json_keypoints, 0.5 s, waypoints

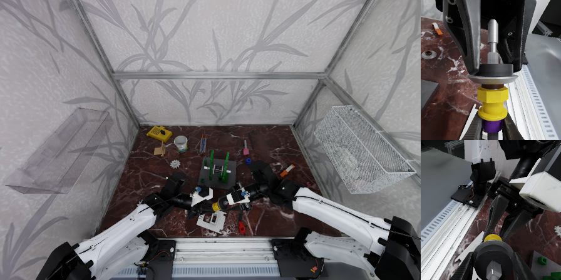R 132 2 200, -21 89 -42, 93 31 20, 44. L 128 51 155, -12 -92 -38, -98 4 20, 22. Camera -51 61 800, 64 -1 -77, -1 -100 0
{"right": {"points": [156.8, -104.7, 249.5, 101.7, -8.5, 193.4, 161.5, 11.6, 206.1]}, "left": {"points": [141.6, 161.1, 200.9, 107.2, 51.9, 159.5, 148.0, 50.2, 151.0]}}

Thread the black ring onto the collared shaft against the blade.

{"right": {"points": [157.5, -107.9, 246.8, 94.5, -14.9, 188.9, 168.7, 9.9, 202.5]}, "left": {"points": [141.8, 159.5, 199.9, 112.2, 49.7, 158.4, 143.0, 48.4, 152.0]}}
